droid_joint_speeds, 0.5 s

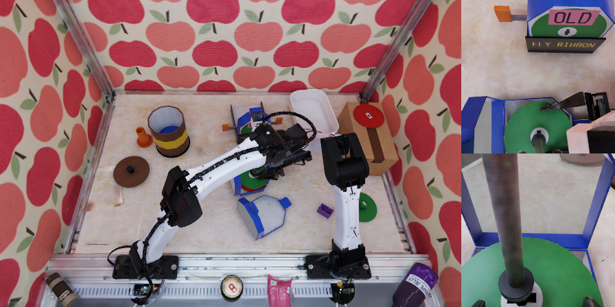R joints 13 131 80 -46 -72 -98, 334 -62 49, -26 92 -30, 96 27 0, 65. L joints -59 126 128 -78 -36 -66, 328 -44 207, 60 13 -79, 20 -98 -1, 20. Camera -141 50 963, 51 -1 -86, 0 -100 1

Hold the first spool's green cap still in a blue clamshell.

[0.00, -0.02, -0.03, 0.04, 0.01, 0.04, 0.30, 0.00, 0.03, 0.09, -0.06, 0.00, -0.01, 1.00]
